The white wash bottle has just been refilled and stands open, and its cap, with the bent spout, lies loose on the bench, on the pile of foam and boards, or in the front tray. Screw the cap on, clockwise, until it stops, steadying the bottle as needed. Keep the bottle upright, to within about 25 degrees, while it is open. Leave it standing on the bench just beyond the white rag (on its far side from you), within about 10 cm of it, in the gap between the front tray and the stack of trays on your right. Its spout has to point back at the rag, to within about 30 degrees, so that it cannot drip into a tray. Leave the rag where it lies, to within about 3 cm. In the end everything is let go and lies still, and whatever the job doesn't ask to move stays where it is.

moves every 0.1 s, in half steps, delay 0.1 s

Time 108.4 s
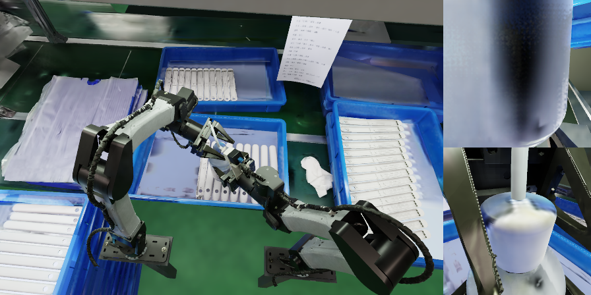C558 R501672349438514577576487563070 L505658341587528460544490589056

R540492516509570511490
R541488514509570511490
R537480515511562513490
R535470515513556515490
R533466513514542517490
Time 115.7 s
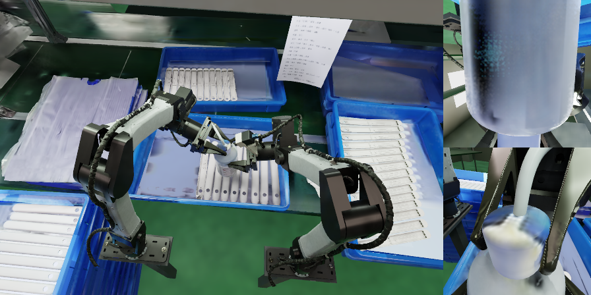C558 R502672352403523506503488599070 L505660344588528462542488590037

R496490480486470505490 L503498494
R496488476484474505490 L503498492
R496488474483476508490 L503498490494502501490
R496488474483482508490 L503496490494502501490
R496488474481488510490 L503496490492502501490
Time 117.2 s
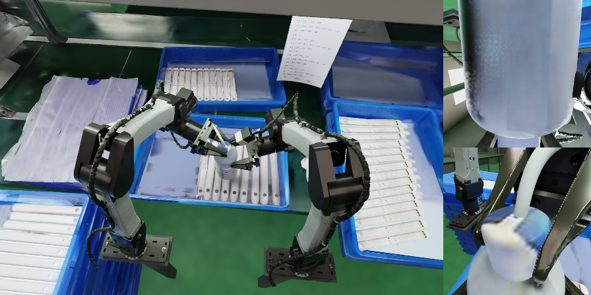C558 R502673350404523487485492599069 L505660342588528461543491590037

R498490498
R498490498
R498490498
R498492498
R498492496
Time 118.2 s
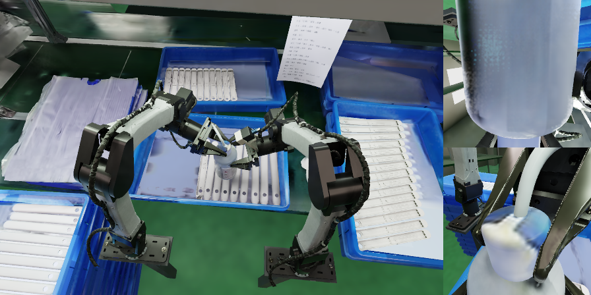C558 R501672350403522487485493599069 L505659343588527461542492590037

R500494496
R500494496
R500494496
R500494498
R500494498
R500494498
R500494498 L500500502504500500540
R500494498 L500500502504500500540
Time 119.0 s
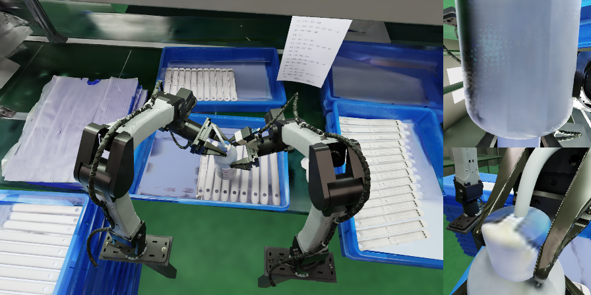C558 R501672350403522487486494599069 L505659343588527461543492590039

R500496498 L500498500504500502540
R507510507 L494496503500498504514
R509510509502504496490 L494498501499498506510
R509510509502506496490 L492498501499498506500
R507514507503512494490 L492496501497498506500
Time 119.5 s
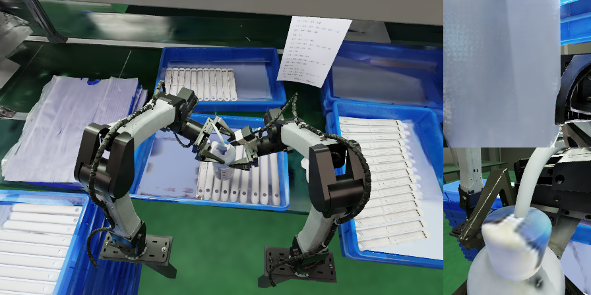C558 R500669349403518486485494599069 L506659343588526461544486589087

R505516506505516493490 L492496503495496507500
R503514508505522493490 L492494503493496507500
R500512520505526493490 L491492507493494507500
R499514528507530493490 L493492507496496504500
R497514534507536493490 L495492510
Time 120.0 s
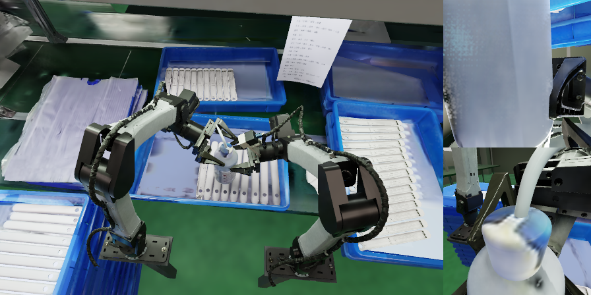C558 R502669346401516494493496600069 L506660341587527459545489588087

R497514538509540493490 L495488510
R498512542509544493490 L497486510
R496512543509548493490 L499484510502496496500
R496512543511552493490 L501484508503498494500
R498510542512556495490 L503482506503498494500
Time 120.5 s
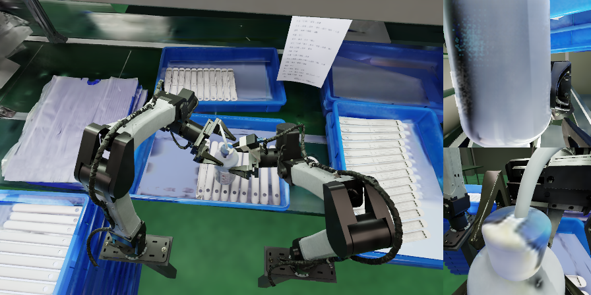C558 R503670346402515509509496600069 L505660341586531460544493589088

R498508544512560497490 L504478504503500490500
R498506544512564499490 L506476503505500488500
R500502546514566499490 L508474501505502488500
R504498546514568501490 L508474501505502488500
R515490557516576501490 L504486496501502494500
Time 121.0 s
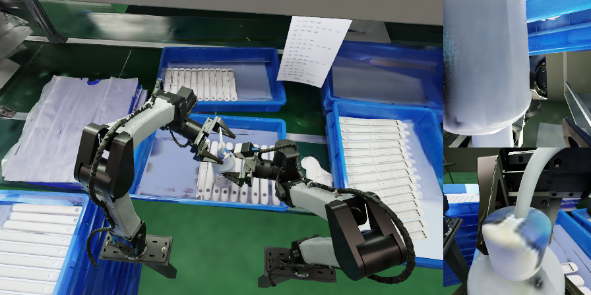C558 R501672344406517530530497595069 L505659343587530461543491590088

R524486560520578502490 L501494494
R523480558522578504490 L499502494
R527474558524578504490 L500506496
R529468556527580506490 L500508496
R535460553529580507490 L500508498500500502493
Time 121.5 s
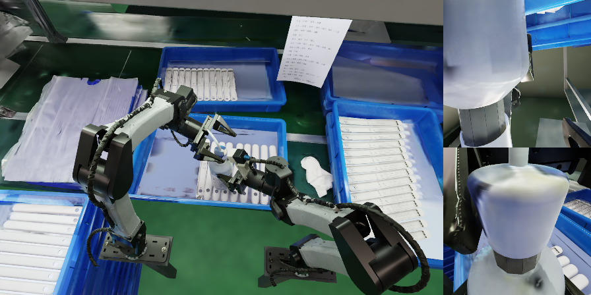C558 R500677345419522555556496583069 L505657342588527461543490590088

R539454553529582509490 L500508498500500502493
R545446556531584511490 L498510498498500504490
R556440565530590515490 L495510494496500504494
R564444564530592515490 L495510494494500505491
R568448562526592518490 L497510494494500505494
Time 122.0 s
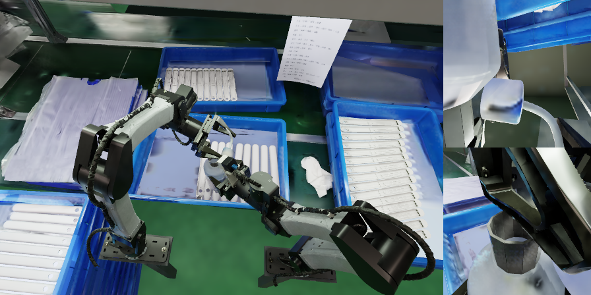C558 R497678344434521572572489569069 L506657343588527462543486589075

R568444558526588518490 L497508494494500505490
R567438554526586520490 L497508494494500505493
R565432552528582524490 L498508496496500504492
R561426549528578526490 L498508498496500504495
R560426547528572526490 L498506498498500504495
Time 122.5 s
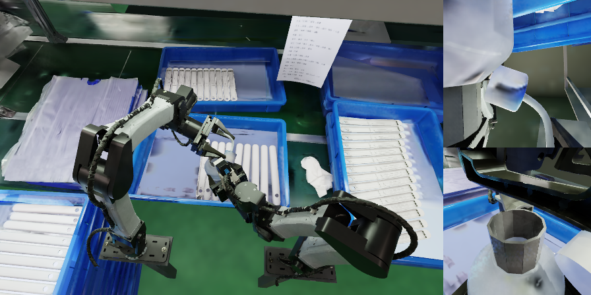C558 R499680345455521587585483549069 L505657343588527461543488589061

R560426543526568526490 L498504500
R558432537524558526490 L500504500
R555442531520550522490
R553448527518544520490
R551452526518542520490
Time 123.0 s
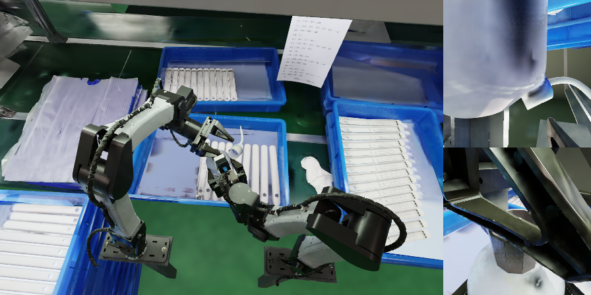C558 R500677347466515593592483536069 L505658342587528461543490590058

R548452524518540520490
R546454522516538519490
R544454518516534519490
R540456516514530517490
R535458515514528517490
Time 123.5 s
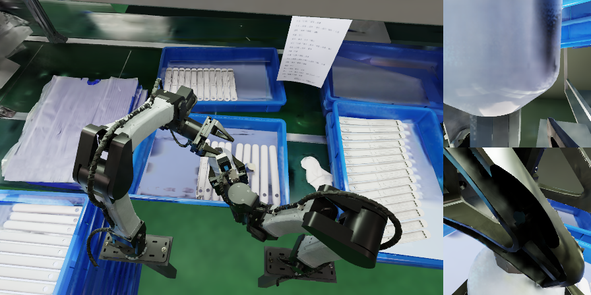C558 R502676349472513595594483530069 L505658342588528461543490590058

R531460511511524515490
R527472510509520511490
R522496504502514502490
R516508501500508496490
R508514497497502494490
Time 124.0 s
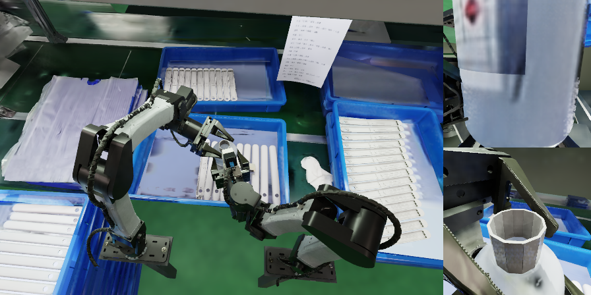C558 R506669351482504598598491518069 L505658342588529461543489589058

R504516498497500494490
R502516496495498494490
R500516496495498494490
R500516496495498494490
R500514496497498494490
R500512498497498494490
